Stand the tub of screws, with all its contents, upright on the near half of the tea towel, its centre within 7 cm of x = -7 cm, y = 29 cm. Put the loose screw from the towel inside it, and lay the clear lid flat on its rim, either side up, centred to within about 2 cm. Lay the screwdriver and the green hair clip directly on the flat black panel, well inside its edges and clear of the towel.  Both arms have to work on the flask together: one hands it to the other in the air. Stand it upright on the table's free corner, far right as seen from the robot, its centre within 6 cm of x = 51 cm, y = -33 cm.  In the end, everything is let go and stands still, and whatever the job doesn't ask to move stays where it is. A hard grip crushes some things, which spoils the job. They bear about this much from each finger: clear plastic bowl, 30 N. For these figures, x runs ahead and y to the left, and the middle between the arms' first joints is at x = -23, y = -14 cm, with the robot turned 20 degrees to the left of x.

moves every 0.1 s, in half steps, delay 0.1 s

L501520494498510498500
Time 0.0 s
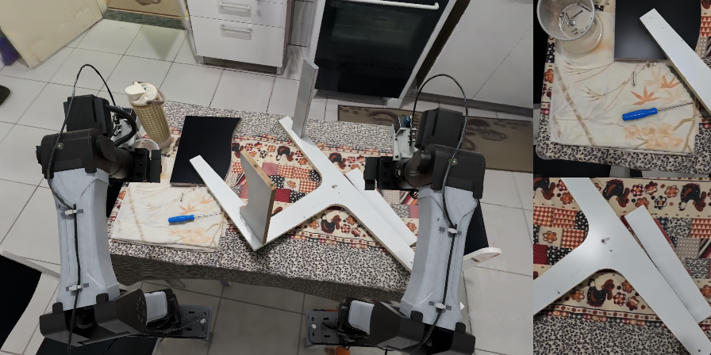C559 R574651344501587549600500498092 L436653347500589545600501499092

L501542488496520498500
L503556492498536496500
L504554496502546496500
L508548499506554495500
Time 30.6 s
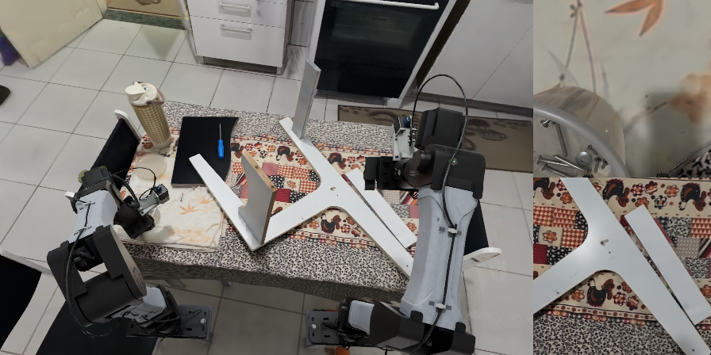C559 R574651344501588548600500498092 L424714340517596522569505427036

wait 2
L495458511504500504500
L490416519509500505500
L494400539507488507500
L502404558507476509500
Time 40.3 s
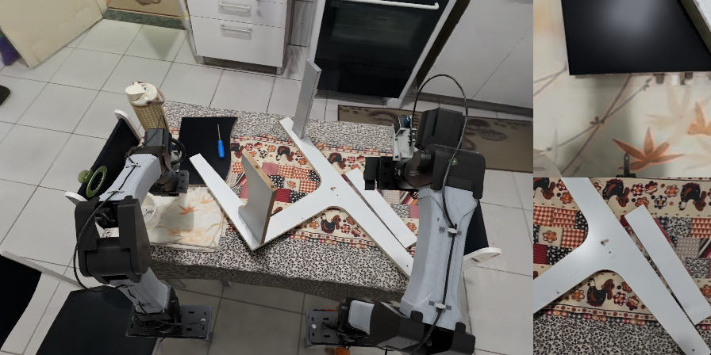C559 R574651344501588548600500498092 L442711363501598520600499499002

hold
hold
hold
hold
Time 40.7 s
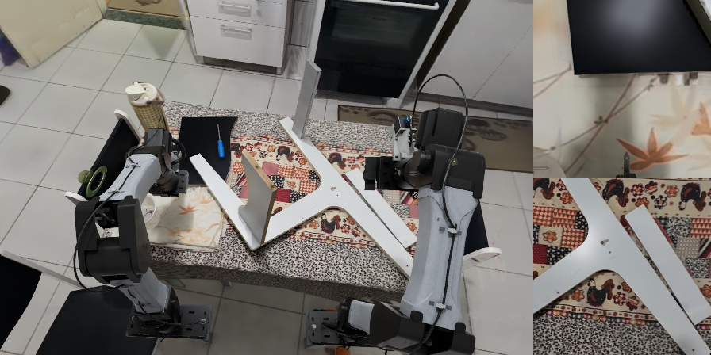C559 R574651344501588548600500498092 L441711363500598520600500500002

L488482503502510502500
L477466506504518502500
L463464494498532504500
L452470479494540505500
L450480467490548505500
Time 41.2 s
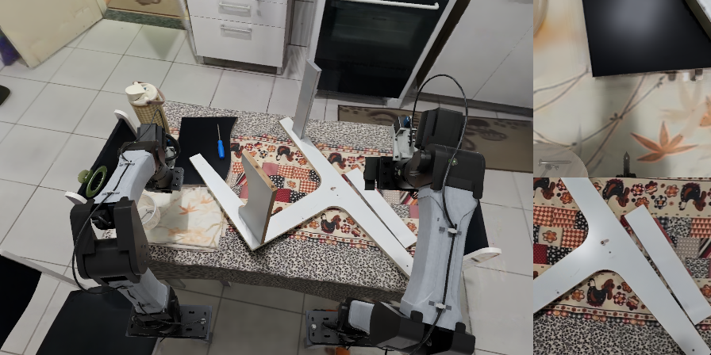C559 R574651344501588548600500498092 L437706363499598520600502492002

L452484465488552503500
L454486465488556503500
L456490466488556501500
L456496464488558501500
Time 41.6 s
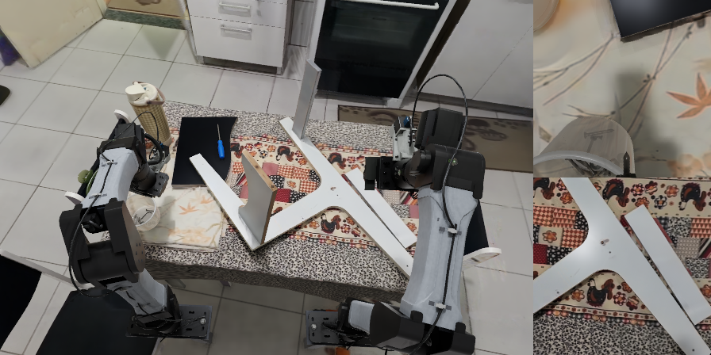C559 R574651344501588548600500498092 L428703357499599512595505470002

L456500464488558499500
L461516452482558498500
L466532439475556495500
L470548447477550496500
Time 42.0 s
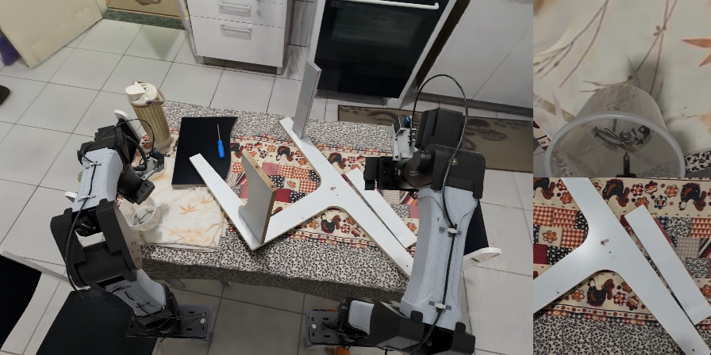C559 R574651344501588548600500498092 L420702352499600507585504447002

L473564455479544496500
L490580461481530494500
L499582468485518493500
L507574471485510491500
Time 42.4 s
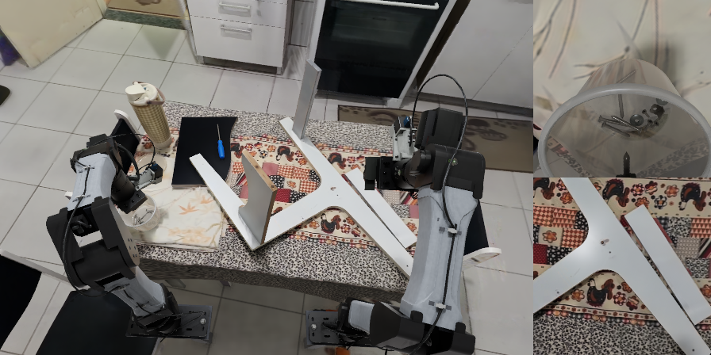C559 R574651344501588548600500498092 L415708348499600502574503432002

L507564473485506491500
L506556479489502493500
L504552481491502493500
L504548481491500493500
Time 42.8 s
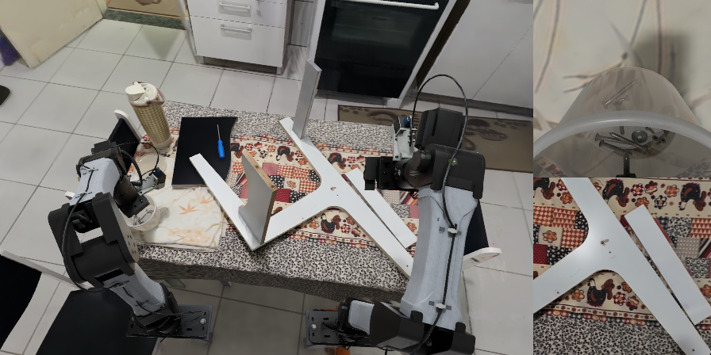C559 R574651344501588548600500498092 L415713348498600503572503430002

L504548481489500493500
L506548481489500493500
L506548483489500493500
L506544479489500493500
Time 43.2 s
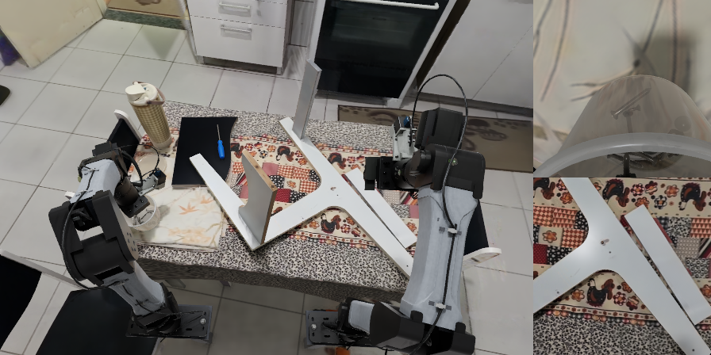C559 R574651344501588548600500498092 L414716350498600504571505430002

L508540477489500493500
L509536473487500493500
L509534473487500493500
L509534475487500493500
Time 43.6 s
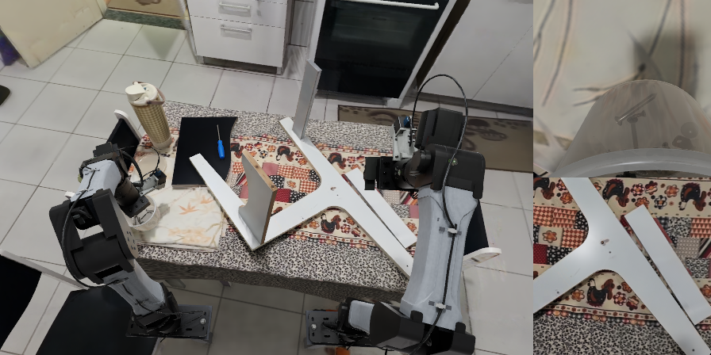C559 R574651344501588548600500498092 L414717350497600505571505430002

L509534475487500491500
L508528479491500493500
L505514487495500494500
L504506496
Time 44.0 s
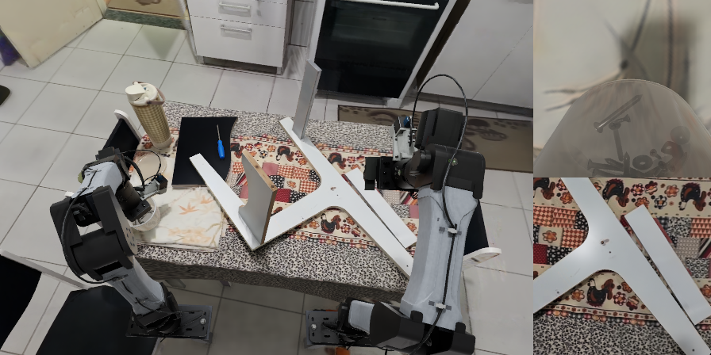C559 R574651344501588548600500498092 L414721347499600499572500430002

hold
L504502502
L504500502
hold
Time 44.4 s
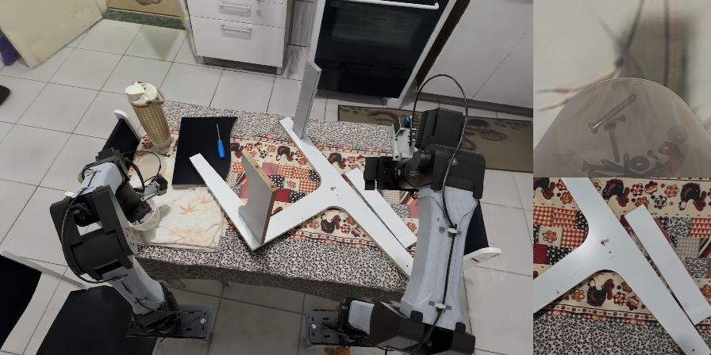C559 R574651344501588548600500498092 L414721347500600499571499430002

hold
hold
hold
hold
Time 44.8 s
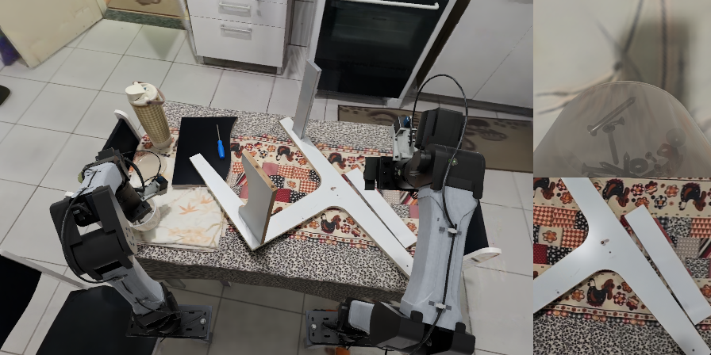C559 R574651344501588548600500498092 L415721347501600499571499430002

L500500500500500502514
L500500500500500502513
L500500500500500502509
hold
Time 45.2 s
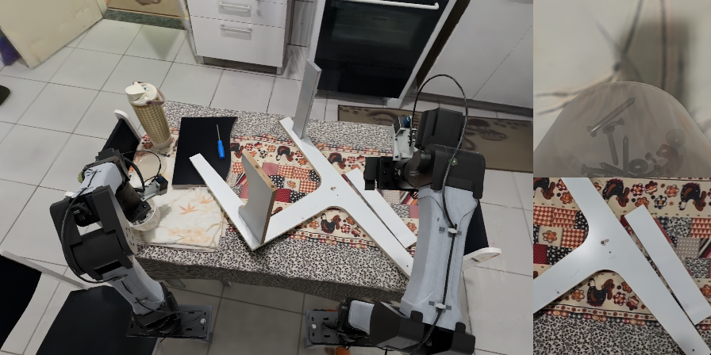C559 R574651344501588548600500498092 L415721347501600499571499430015

hold
hold
L495452511506500503500
L488406521511500507500
L487376531513500507500
